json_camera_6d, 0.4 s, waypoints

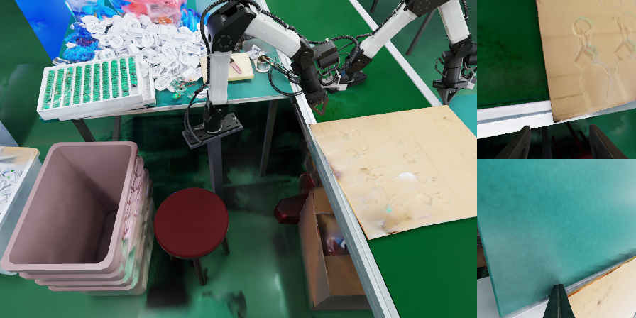R 844 -228 1178, 15 90 42, 23 38 -89, 0. L 287 -185 1033, 43 63 65, 6 70 -71, 58. Camera 818, 2 -58 -81
{"right": {"position": [0.844, -0.228, 1.178], "rotation": [0.963, -0.226, 0.149, 0.229, 0.384, -0.895], "gripper": 0.000}, "left": {"position": [0.287, -0.185, 1.033], "rotation": [0.902, -0.345, -0.261, 0.059, 0.697, -0.715], "gripper": 0.058}}

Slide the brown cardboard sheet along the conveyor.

{"right": {"position": [0.858, -0.228, 1.173], "rotation": [0.975, -0.147, 0.166, 0.213, 0.402, -0.891], "gripper": 0.000}, "left": {"position": [0.287, -0.185, 1.033], "rotation": [0.902, -0.345, -0.261, 0.059, 0.697, -0.715], "gripper": 0.058}}
